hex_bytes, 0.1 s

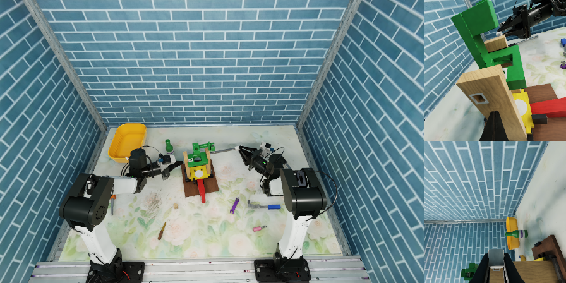R 132 756 582, -68 0 74, 0 100 0, 16. L -140 774 519, 91 18 38, 31 34 -89, 0. Camera 914, 0 77 64, 100 0 0

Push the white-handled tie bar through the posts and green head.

800800800800800800FFF800800800800800800FFF
